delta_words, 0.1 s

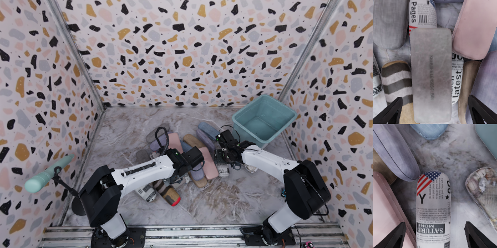R 206 807 460, 0 91 42, 100 -1 2, 77. L -38 772 368, -15 91 39, 81 -12 57, 87. Camera 878, 2 77 64, 100 -2 0

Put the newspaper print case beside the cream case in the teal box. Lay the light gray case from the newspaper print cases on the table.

R right 2 down 24 away 13 tipaway 1 tipleft 1 close 1 L left 6 down 25 away 11 tipaway 1 ccw 1 tipleft 1 close 1
